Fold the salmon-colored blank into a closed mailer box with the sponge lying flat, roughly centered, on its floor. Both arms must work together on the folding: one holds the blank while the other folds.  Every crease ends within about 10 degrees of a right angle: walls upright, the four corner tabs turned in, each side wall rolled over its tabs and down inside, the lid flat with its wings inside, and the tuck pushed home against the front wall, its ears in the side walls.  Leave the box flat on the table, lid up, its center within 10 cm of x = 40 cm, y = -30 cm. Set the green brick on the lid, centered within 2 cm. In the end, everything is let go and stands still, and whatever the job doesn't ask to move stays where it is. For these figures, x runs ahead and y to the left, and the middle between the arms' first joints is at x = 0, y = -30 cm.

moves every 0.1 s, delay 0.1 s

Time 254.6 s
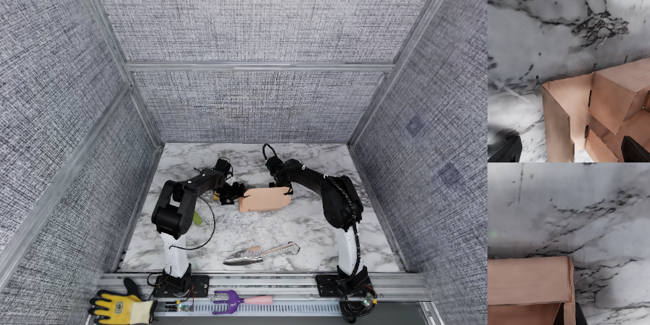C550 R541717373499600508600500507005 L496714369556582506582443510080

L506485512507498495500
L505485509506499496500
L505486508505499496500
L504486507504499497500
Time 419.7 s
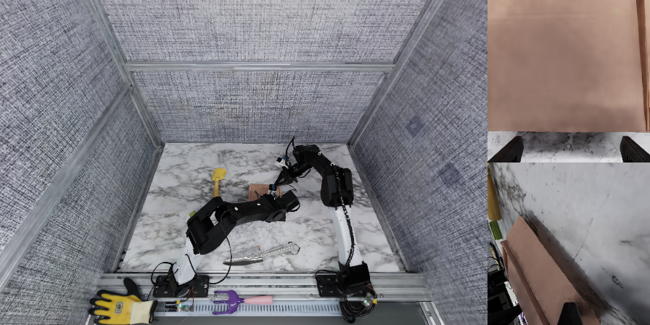C550 R539714389426563477561577519000 L529715354504588547599501490078

R500500496
R500499497
R500498498
R500497499
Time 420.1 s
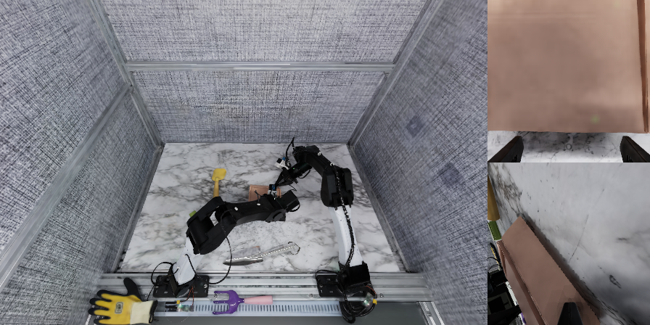C550 R539715389426564477561577517000 L529715354504588547600501490078

R500497499
R500497500
R500497501
R501498501
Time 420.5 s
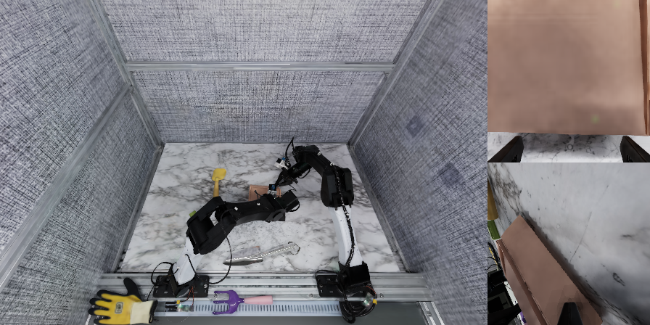C550 R539714388427565477562576518000 L528715354503588547600502490078

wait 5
L501499501
L501499503
R501504501 L501498504
R500508501500501501500 L502498505
R500511501 L503498505
R500511497 L504498504
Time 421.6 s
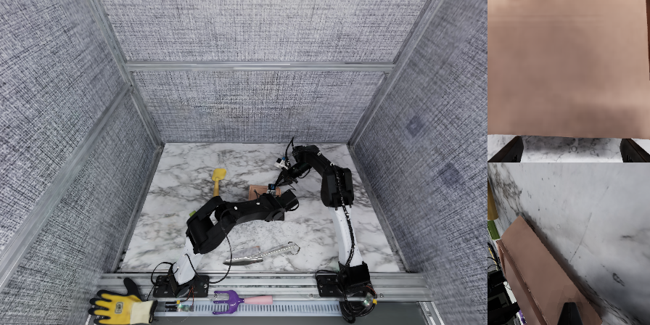C550 R539715388427565477562576518000 L527715355502588547600503491078

R499508495 L505498503
R499506493 L505498503
R499504493 L505498502
R499504494 L505499502
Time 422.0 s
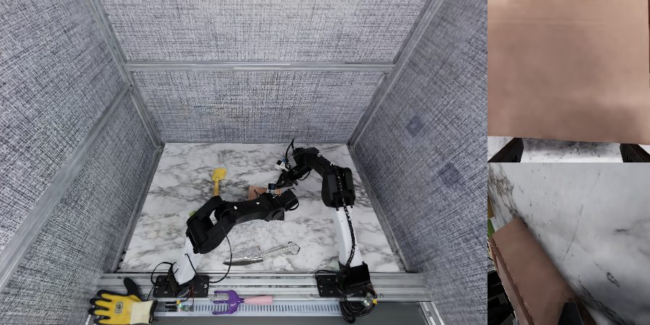C550 R540716387427565477562576518000 L528714355503588547599502490078

R499504495 L504500502
R498505497 L503500501
R498505497 L501500501
R498505497
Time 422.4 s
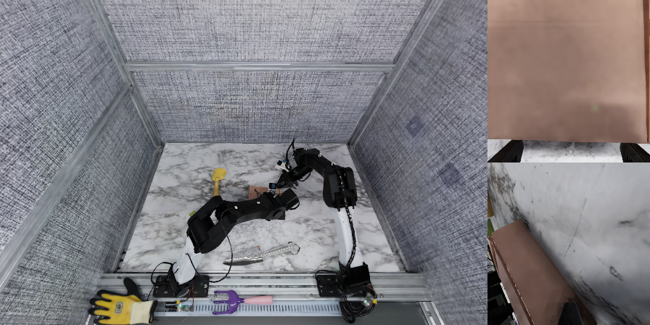C550 R540716386427565479562576519000 L529714355503588547599502490078

R498505496
R498505497
R498504496
R498503497
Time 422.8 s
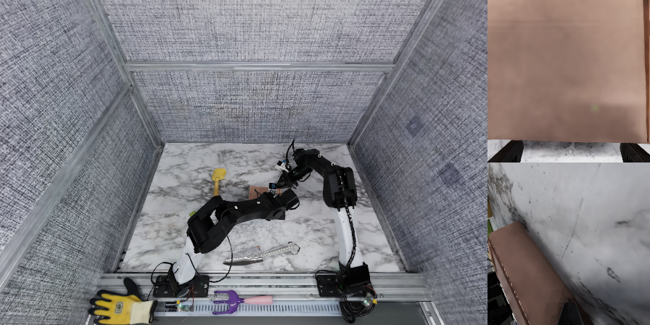C550 R540717386427565479562576519000 L529714355503588547599502490078

R499502497
R499501498
R499501498
R499501498
